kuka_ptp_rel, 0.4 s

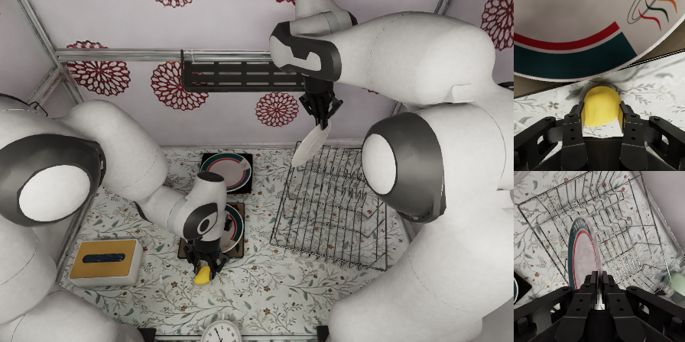R joints 9 4 2 -105 -9 96 9, 518 -244 343, -20 -19 -96, -63 -72 28, 5. L joints -24 10 -15 -156 -10 143 -57, 209 99 25, -39 13 -91, -31 -95 0, 37. Camera -130 -54 903, 64 0 -77, -1 -100 0

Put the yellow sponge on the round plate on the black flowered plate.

R: PTP_REL {A1 -0.27, A2 -0.56, A3 -0.02, A4 -0.50, A5 1.64, A6 0.02, A7 5.39}
R: GRIP(0.2)
L: PTP_REL {A1 0.34, A2 -3.57, A3 0.62, A4 1.93, A5 -0.01, A6 -5.39, A7 0.17}
L: GRIP(0.3)
